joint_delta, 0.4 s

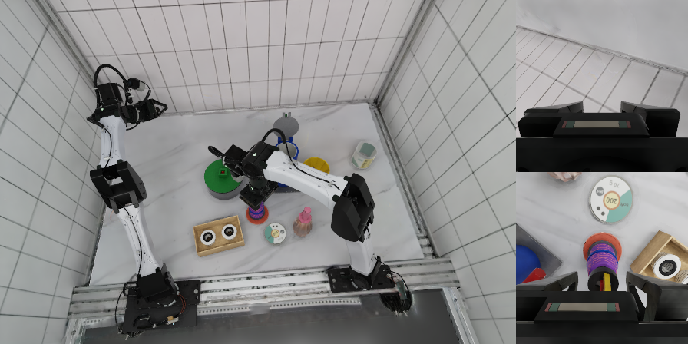R joints 52 115 106 -80 0 8, 240 -1 134, 0 1 -100, -69 72 0, 60. L joints 14 146 144 -46 45 0, 624 340 175, 63 -57 -53, 28 80 -53, 47. Camera -121 13 933, 50 -2 -86, -7 -100 -2

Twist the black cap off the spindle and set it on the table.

R501530517514501491499 L500500500500500500499
